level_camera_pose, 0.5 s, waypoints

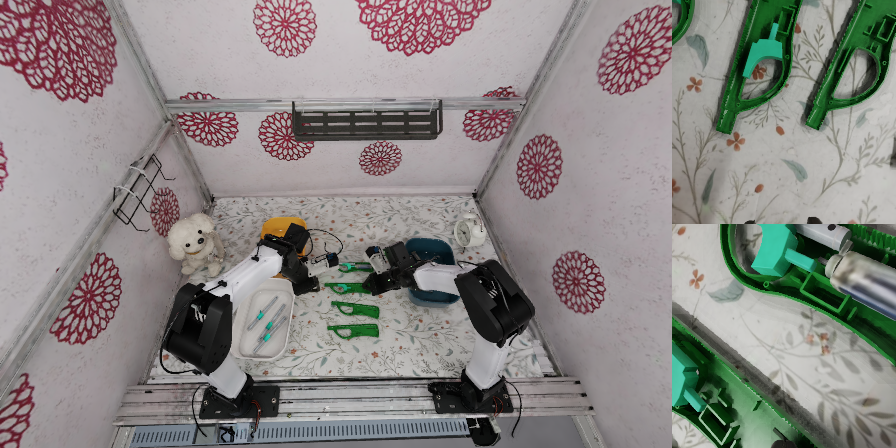R 99 865 448, -62 76 20, 74 48 48, 0. L -62 786 406, 40 91 7, 29 -6 -96, 22. Camera 880, 0 77 64, 100 0 0
R525716362438576520574548548000 L484697352540591507529494404022

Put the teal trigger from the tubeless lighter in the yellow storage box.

R525716362439576520574547547000 L494702359550586501506498400023
